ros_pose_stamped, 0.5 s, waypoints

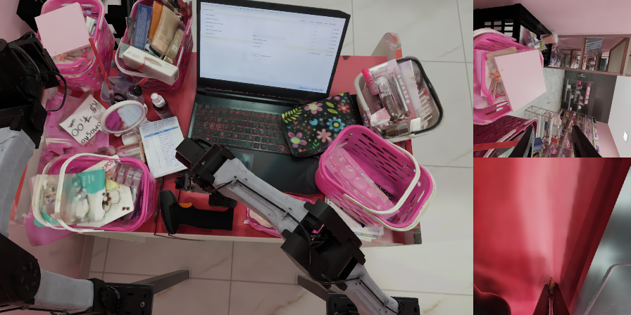R 276 39 13, 0 -7 -100, 100 -3 0, 6. L 531 446 261, 88 29 -37, 36 10 93, 40. Camera 125 -13 860, 28 4 -96, 4 -100 -3
right_pose: {position: {x: 0.2764, y: 0.0393, z: 0.0133}, orientation: {x: 0.717, y: 0.696, z: -0.024, w: 0.022}}
right_gripper: {position: 0.0057}
left_pose: {position: {x: 0.5307, y: 0.4460, z: 0.2613}, orientation: {x: 0.491, y: 0.666, z: 0.458, w: 0.324}}
left_gripper: {position: 0.0398}

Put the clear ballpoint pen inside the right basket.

right_pose: {position: {x: 0.2915, y: 0.0376, z: 0.1137}, orientation: {x: 0.728, y: 0.686, z: -0.001, w: 0.012}}
right_gripper: {position: 0.0000}
left_pose: {position: {x: 0.5306, y: 0.4461, z: 0.2613}, orientation: {x: 0.491, y: 0.667, z: 0.457, w: 0.324}}
left_gripper: {position: 0.0403}
